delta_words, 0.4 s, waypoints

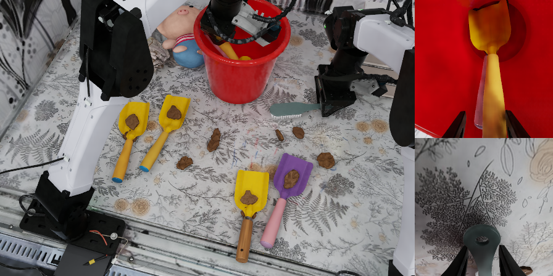R 266 710 511, -6 100 -3, 1 -3 -100, 37. L 23 563 605, -7 95 29, -40 24 -88, 44. Camera 729, -1 86 51, 100 1 0

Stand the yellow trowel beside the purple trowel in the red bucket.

R right 1 up 68 away 3 tipaway 1 open 1 L left 20 up 53 near 14 tipaway 4 ccw 5 tipright 5 open 1
